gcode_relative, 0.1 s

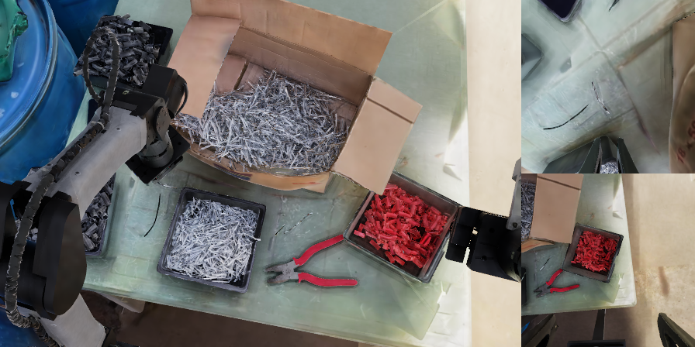R 273 -276 316, 45 -1 -89, -1 -100 0, 93. L 349 227 81, 8 7 -99, 86 -51 3, 17. Camera 51 -32 896, 37 9 -92, 24 -97 0

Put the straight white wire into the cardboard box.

T1 G91 G1 X0.0 Y0.0 Z0.0 A0.0 B0.0 C0.0 S93.2
T2 G91 G1 X-1.1 Y2.1 Z-4.3 A-0.4 B0.2 C0.8 S16.7
